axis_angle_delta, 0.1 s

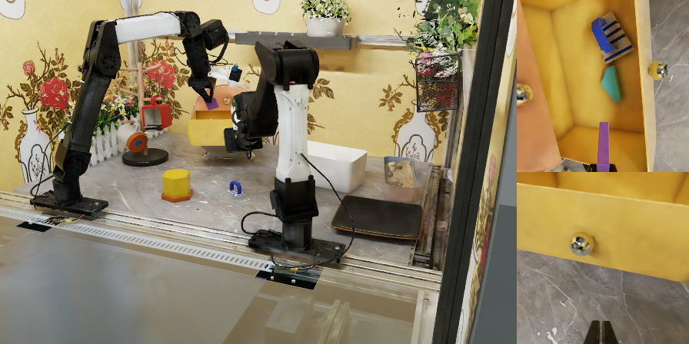R 350 -15 120, 72 53 -45, 60 -80 1, 5. L 403 100 236, 40 -2 -92, -90 -20 -39, 6. Camera -887 -568 528, 87 34 -34, 37 -93 0

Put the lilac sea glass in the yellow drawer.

right position: 1.4 -0.5 1.8; rotation: 0.38 -0.57 -0.73 6.9; gripper: 0.4
left position: 2.4 1.8 -4.4; rotation: 0.29 0.26 0.92 14.8; gripper: 0.0
